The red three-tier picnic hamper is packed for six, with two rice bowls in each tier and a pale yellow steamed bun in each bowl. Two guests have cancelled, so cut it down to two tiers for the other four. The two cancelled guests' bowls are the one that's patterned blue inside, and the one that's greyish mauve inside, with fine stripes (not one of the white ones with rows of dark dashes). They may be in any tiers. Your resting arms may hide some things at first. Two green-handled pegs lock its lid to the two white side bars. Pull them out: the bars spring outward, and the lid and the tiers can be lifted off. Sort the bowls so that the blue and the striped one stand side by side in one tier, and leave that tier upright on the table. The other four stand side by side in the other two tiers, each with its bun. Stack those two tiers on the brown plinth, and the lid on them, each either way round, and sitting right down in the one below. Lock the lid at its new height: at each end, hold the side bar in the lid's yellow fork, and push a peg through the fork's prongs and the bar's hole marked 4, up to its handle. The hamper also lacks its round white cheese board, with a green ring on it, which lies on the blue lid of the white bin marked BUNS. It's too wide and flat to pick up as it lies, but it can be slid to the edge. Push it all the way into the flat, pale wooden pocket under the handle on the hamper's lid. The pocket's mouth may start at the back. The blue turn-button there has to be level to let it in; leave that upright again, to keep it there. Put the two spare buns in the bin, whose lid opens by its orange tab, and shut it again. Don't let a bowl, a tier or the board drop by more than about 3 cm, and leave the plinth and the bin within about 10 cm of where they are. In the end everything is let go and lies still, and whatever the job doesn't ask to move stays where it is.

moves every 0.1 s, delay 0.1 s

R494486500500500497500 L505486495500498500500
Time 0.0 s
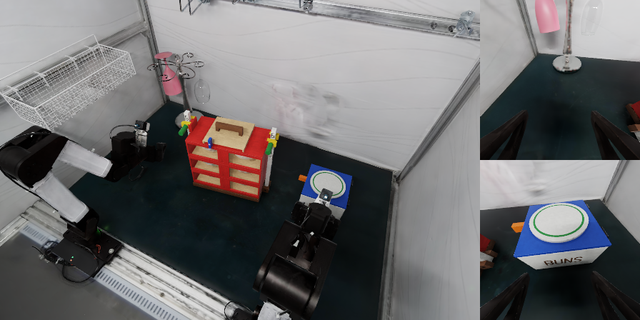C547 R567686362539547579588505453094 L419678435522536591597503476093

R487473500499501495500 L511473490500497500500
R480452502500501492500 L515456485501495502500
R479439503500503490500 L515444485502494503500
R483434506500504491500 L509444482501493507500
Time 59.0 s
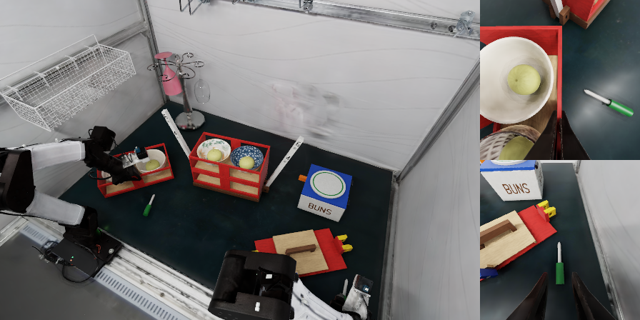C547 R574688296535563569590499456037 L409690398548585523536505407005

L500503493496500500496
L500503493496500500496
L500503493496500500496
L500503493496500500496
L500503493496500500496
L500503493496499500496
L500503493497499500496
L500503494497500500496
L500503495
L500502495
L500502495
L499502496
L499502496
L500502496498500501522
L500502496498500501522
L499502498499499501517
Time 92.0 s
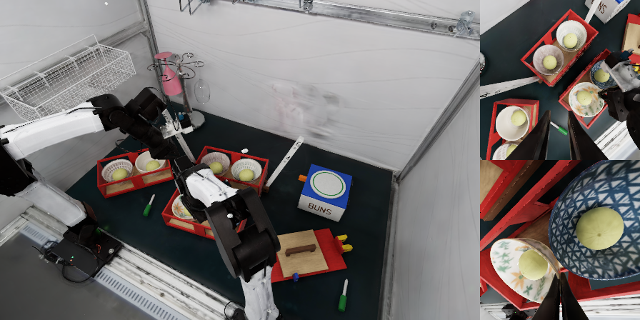C547 R471684359494598516564516425004 L453650390546586521541500409026

R496446503504500503497
R507449495504501503497
R517451487504501503497
R519453486504501503497
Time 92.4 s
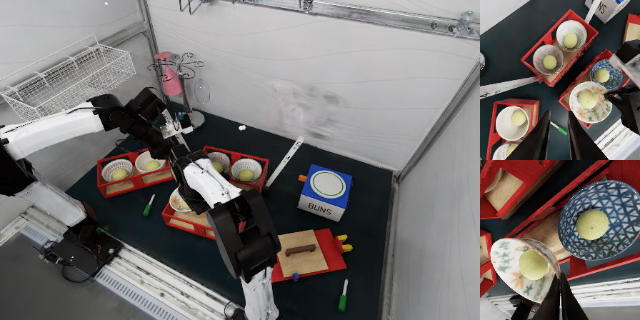C547 R473676358495599516563516424004 L453650390546586521541500409026

R525456487505502503497 L508502503499499502500
R530463486504502503497 L515504506499497505500
R536468484503502503497 L521503509498495506500
R528474486503500502497 L516497508500495504500
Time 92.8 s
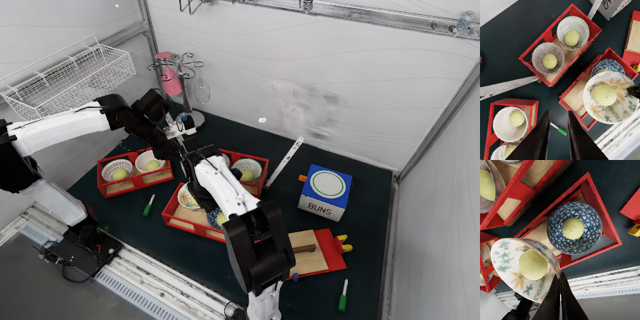C547 R485666354495598518558517420004 L457654392541589518544498410026

R527478487503500503497 L518497509501493505500
R528481489504500503497 L522500512501492507500
R535483488503501503497 L529505515500490509500
R527482492504501503497 L521506511500492508500
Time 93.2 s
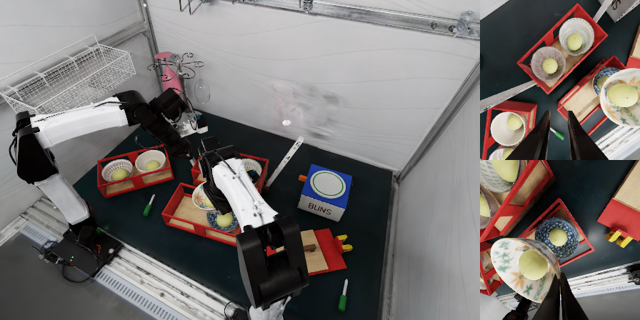C547 R495665351497598517555516418004 L465655395536591519548499412026

R526485494505500503497 L517509509501491509493
R527489494505500503497 L518509508502490509493
R533492493505501504497 L526511511503490509495
R525489498506501503497 L519510508502492508500
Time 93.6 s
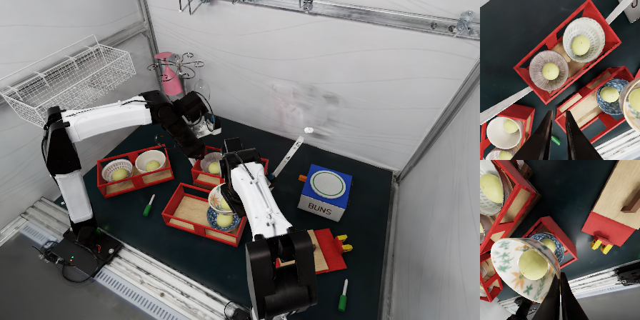C547 R509666348498599515549514414004 L474661398526594520555502417019

R523488499507500503497 L516513507502491509500
R524489500507499503497 L516514506503491509500
R532491497507501503497 L521517506504491510500
R526489499508500503497 L515515503504493509500
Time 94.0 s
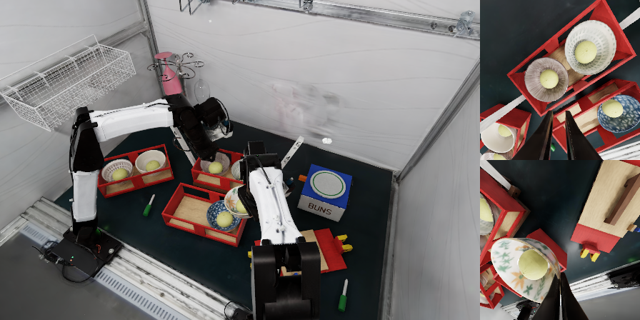C547 R520667346499599515543514411004 L482668401517596522561507421019

R520490501508499502497 L510515502504493509500
R515491503508498502497 L506511502505493508500
R514493504508499502497 L508509503505494506500
R514493504508499502497 L508509502505495506500
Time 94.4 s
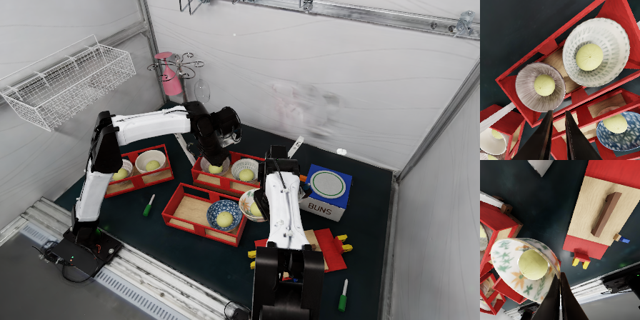C547 R527668344499599514541514410004 L485673401511596524564511424019

R510491505509499502497 L506508501504496506500
R507489506509498502497 L504505502504497505500
R504489506509498502497 L502503501504497505500
R503489507509498502497 L502503501504498505500
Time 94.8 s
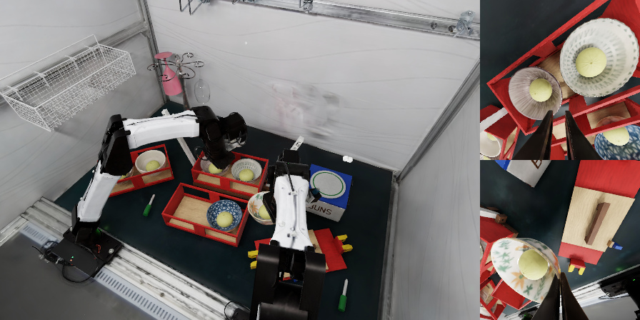C547 R532670343499599515539514409004 L487676401507597525566514427019

R502489506509498502497 L503503500504498505500
R503489507509498501497 L502504499504498505500
R502489507509498501497 L501504499504498505500
R500488508509498501497 L500501500503499504500
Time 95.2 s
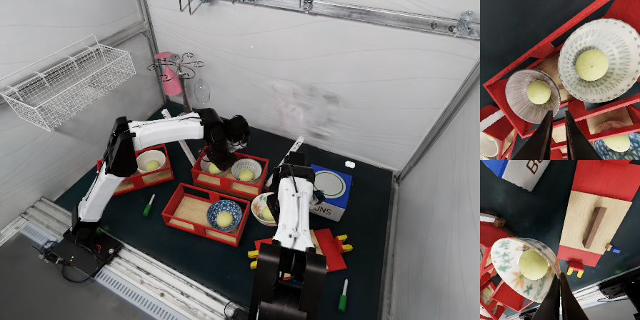C547 R534671343499599515538514408004 L489678401505596526567516428019

R497487508508498501497 L499499501503499503500
R496486508508497501497 L498497500503500503500
R496486508508497501497 L498497500503500503500
R496486508508497501497 L498497500503500503500
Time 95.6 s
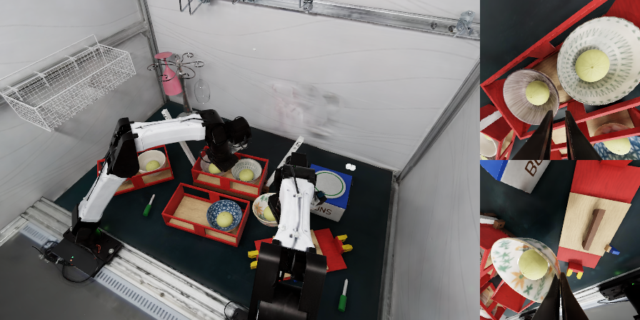C547 R534671343499599515538514409004 L489679401504596526568516428019

R496486508508498501497 L498497500503500503500
R496487508508498501497 L498498500503500502500
R497490507506499501497
R498494505504499501497
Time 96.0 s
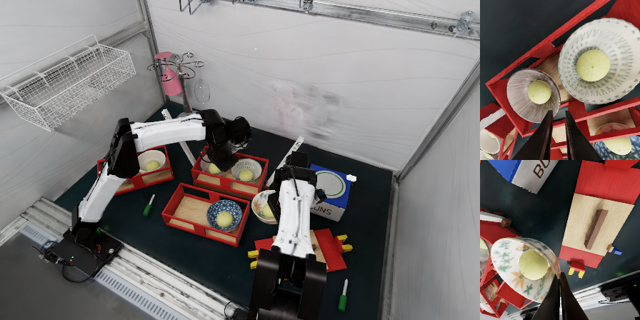C547 R533669344499598521539520410004 L489678401503596528567519429019

R499497504
R500498503
R501498502
R501498502
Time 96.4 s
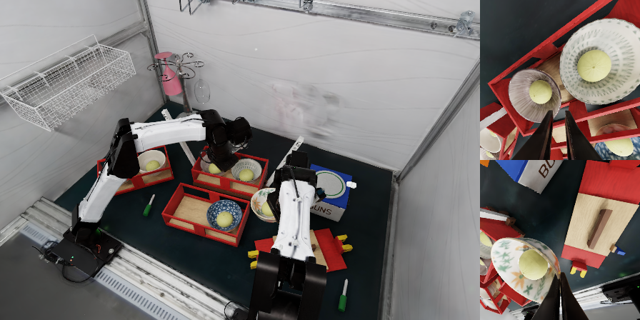C547 R533668344498598522539521410004 L489678402503596529567520429019

R501498501
R501498501
hold
hold
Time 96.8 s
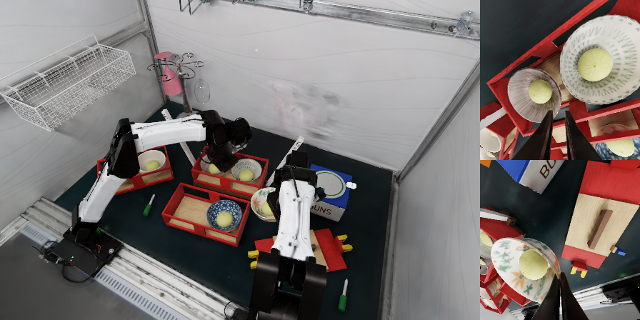C547 R533668345498597522539521411004 L488678401502596529567520429019

hold
L501498500
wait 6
L500506503499500501500
L500512506498499502500
L500513507498499503500
L500517506498500503500
L499516505498500503500
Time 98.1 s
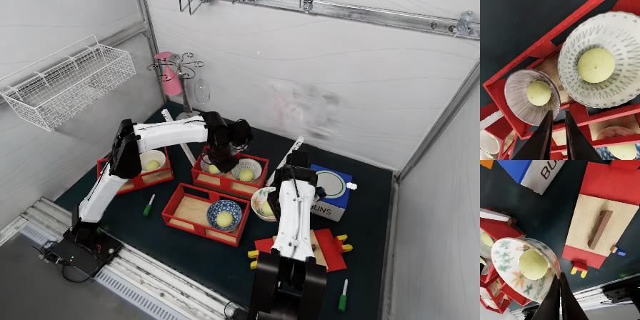C547 R533668345498597522539521411004 L489681402500596528567521429019

L498514506498500503500
L498515506498500503500
L498513506498500503500
L499512506
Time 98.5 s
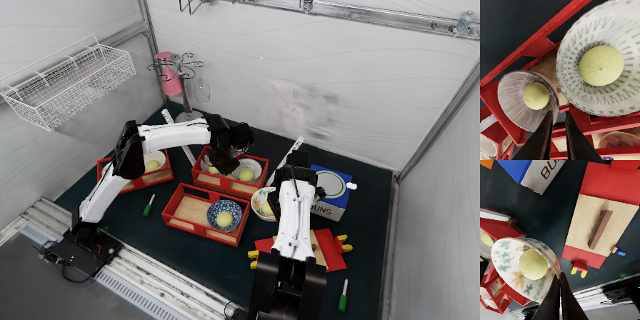C547 R533668345498597522539522411004 L488685402498596527567522429019

L499510506498500502500
L499511507
L500510506
L499507505
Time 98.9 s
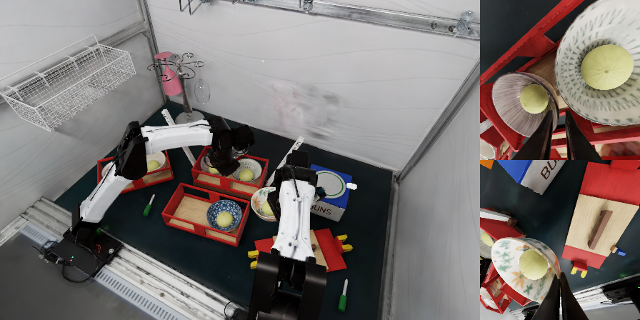C547 R533668345498597522539522411004 L488686403497596526567522429019

L500505504
L500504504
L500504504
L500503504
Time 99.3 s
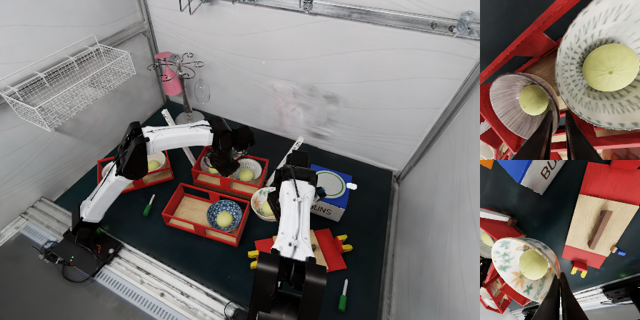C547 R533668345498597522539522411004 L488687403496596526567522429019

L500503503
L499503502
L500501500
hold
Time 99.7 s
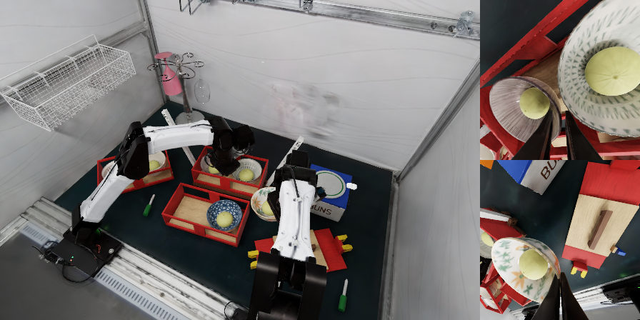C547 R533668345498597522539522411004 L488687404496597526566521428019

hold
hold
hold
L500500500500500500482
L500500500500500500482
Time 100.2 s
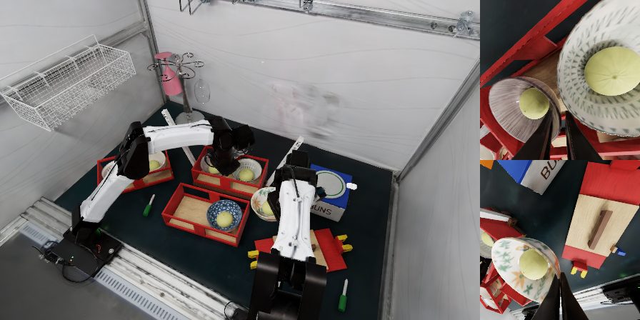C547 R533668345498597522539522411004 L488687404497597525566521428006

L500500500500500500495
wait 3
L502491498501500498496
L503482497502501497496
L503474497503501495496
L502465499504500494496
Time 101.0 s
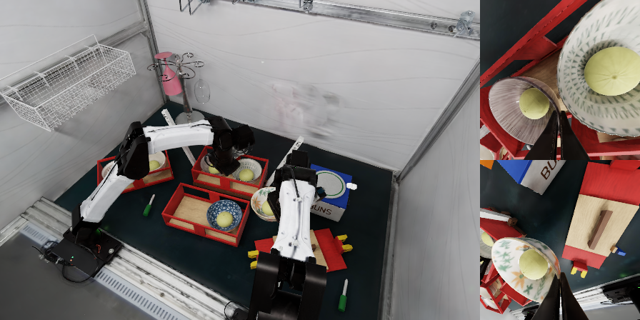C547 R533668345498597522539522411004 L489687404497597525566521428005

L501454500505500492496
L501443501507500490496
L501433501508500487496
L501426501510500486496
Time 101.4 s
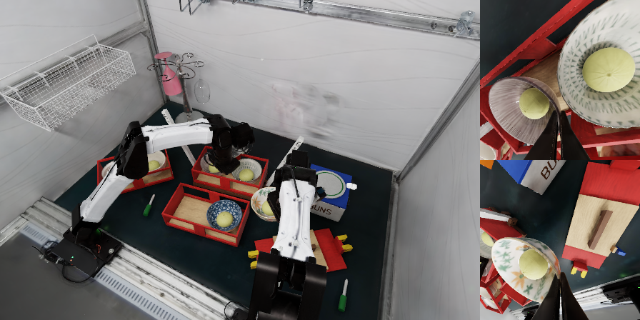C547 R533668345498597522539522411004 L489683404499597526567520428005

L501431501509500487496
L500441501508500489496
L494450488506501493496
L487454475504502497496
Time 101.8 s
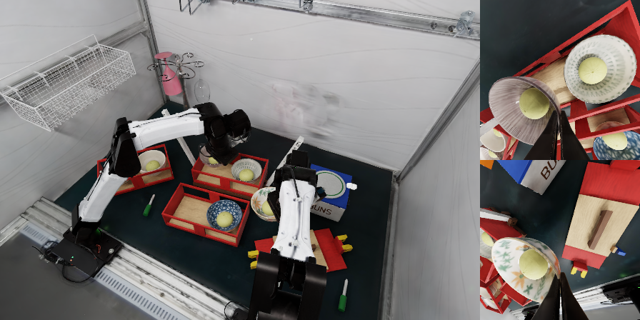C547 R533668345498597522539522411004 L489671403506596529568517429005

L486457474504502498496
L482461467503501499496
L479467464503499499496
L475471462502497500496
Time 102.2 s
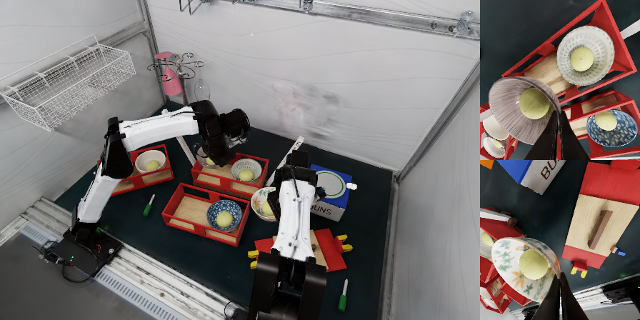C547 R533668345498597522539522411004 L486666394505596527565517426005

L475475459502496500496
L477478460503494500496
L476481461503493500496
L476485462503494500496
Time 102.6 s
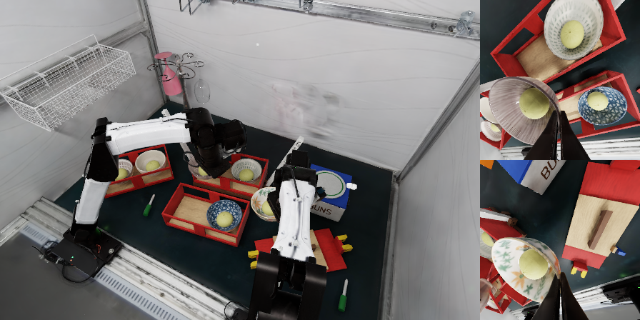C547 R533668345498597522539522411004 L482665380502597525566518427005

L474488463503495500496
L474489464503497500496
L475492465503498500496
L477496466503499499496
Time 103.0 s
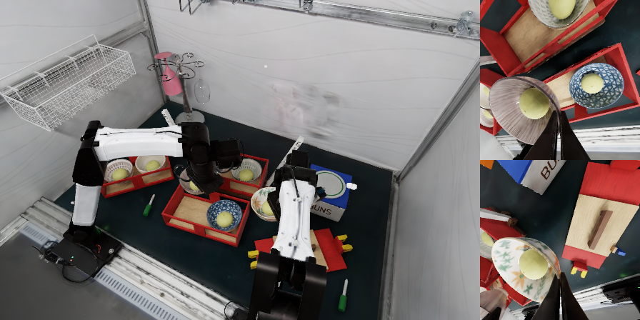C547 R533668345498597522539522411004 L476667366497597523565520427005

L481496473502499499496
L486502484502498498496
L492505493503498496496
L493503498503498496496
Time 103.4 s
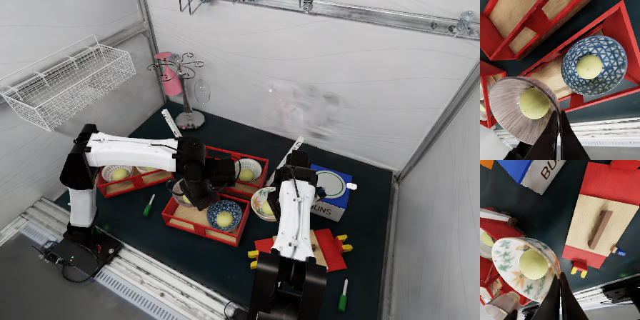C547 R533668345498597522539522411004 L472672359494597523564522426005

L495501500503498496496
L497498500503499495496
L496499500503499495496
L495498500503500496496
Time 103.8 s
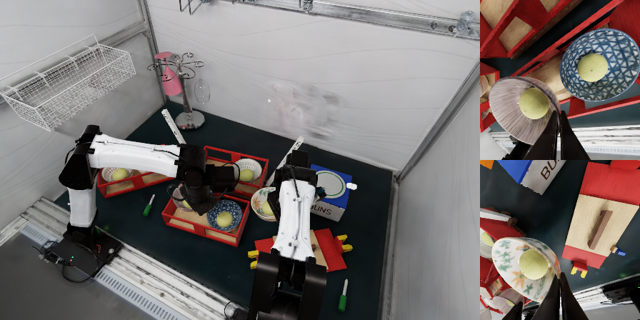C547 R533668345498597522539522411004 L472678359493597523565522427005

L496494500503500496496
L497493500503500495496
L496494500503500496496
L494495500503500497496
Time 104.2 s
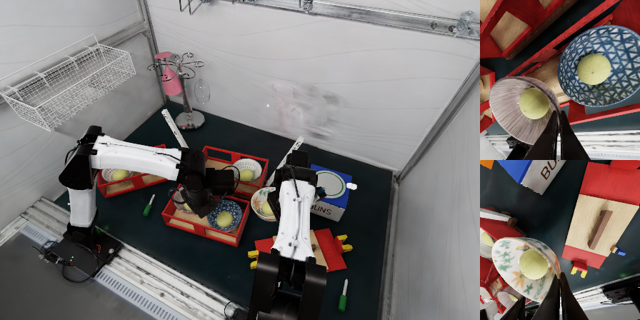C547 R533668345498597522539522411004 L472681359494597523565521427005

L494493500503500497496
L495490500503500497496
L495488500503500497496
L494487500503500497496
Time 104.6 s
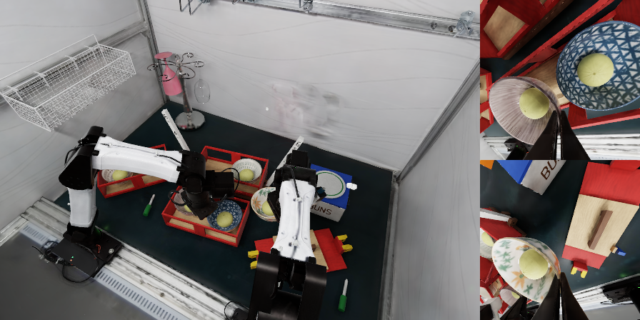C547 R533668345498597522539522411004 L472682359495597523565521427005

L494487500503500497496
L493487500503500497496
L494488501503500498496
L496491502503499499496
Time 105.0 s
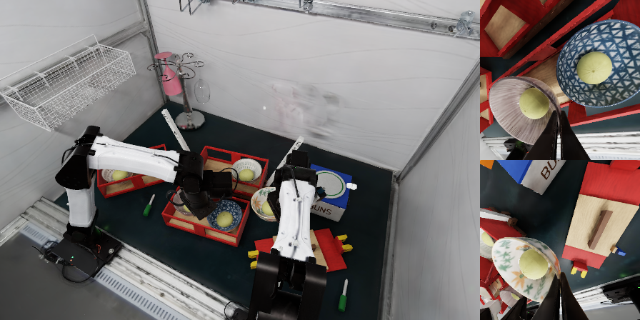C547 R533668345498597522539522411004 L471679358498597524565519427005

L497496504
L497500503
L498500502
hold
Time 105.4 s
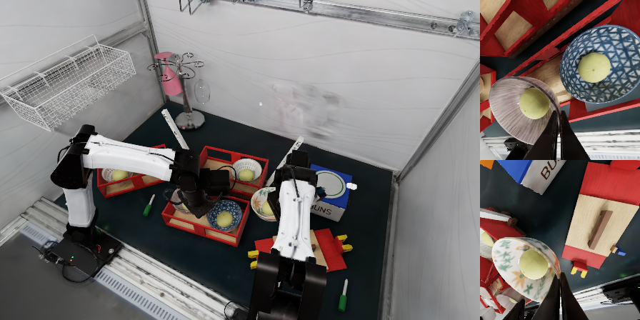C547 R533668345498597522539522411004 L470678359497597525566521428005

hold
hold
hold
L502501500
L502501500
L502501500
hold
L502501500
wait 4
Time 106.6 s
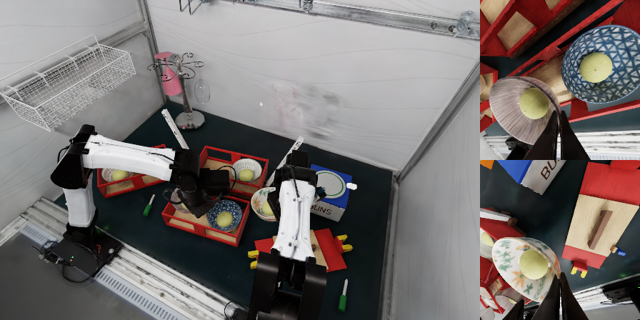C547 R533668345498597522539522411004 L471678359497597526566521428005

hold
hold
L499508501
L498514503
L498520503
